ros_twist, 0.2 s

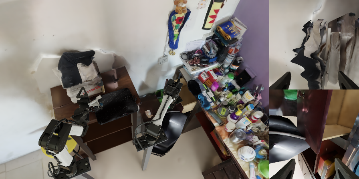R 275 -645 273, 5 -51 -86, 10 -85 52, 70. L 373 46 716, 96 -25 12, 12 -2 -99, 80. Camera -297 -27 1678, 50 -20 -84, -36 -93 0

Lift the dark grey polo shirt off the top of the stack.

right_twist: {linear: {x: 0.018, y: -0.067, z: -0.100}, angular: {x: 0.03, y: 0.00, z: 0.01}}
right_gripper: {position: 0.070}
left_twist: {linear: {x: 0.103, y: -0.030, z: 0.018}, angular: {x: -0.01, y: 0.01, z: -0.12}}
left_gripper: {position: 0.080}
